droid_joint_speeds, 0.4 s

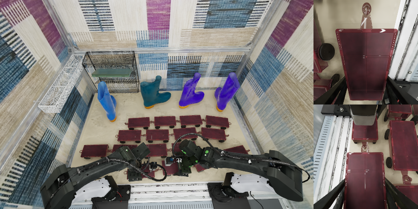R joints 57 72 31 -16 -21 -31, 107 -30 61, -3 62 -79, 100 6 1, 75. L joints -52 65 33 -54 3 35, 95 168 42, 0 -10 -99, -100 -5 1, 75. Camera -114 57 879, 63 0 -78, -2 -100 -2

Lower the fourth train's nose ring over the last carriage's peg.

[0.00, 0.00, 0.00, 0.00, 0.00, 0.00, 0.26, -0.01, 0.01, 0.01, -0.01, -0.01, 0.00, 0.27]
